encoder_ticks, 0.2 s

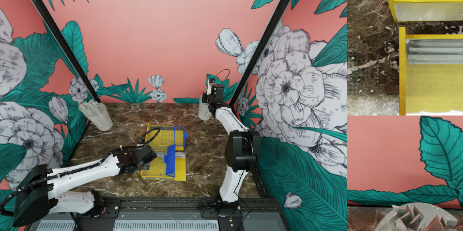R joints 2 113 94 -3 3 -1, 597 -290 246, 93 -2 -38, -1 -100 3, 8. L joints -55 82 52 -45 -20 -51, 208 101 83, 41 -1 -91, -4 -100 0, 4. Camera -52 -61 799, 64 -1 -77, 0 -100 1
2074,3329,3112,2015,2085,2040,8,1417,2983,2634,1541,1823,1470,4

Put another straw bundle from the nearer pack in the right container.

2061,3355,3076,2081,2077,2061,2,1417,2983,2634,1541,1823,1470,1
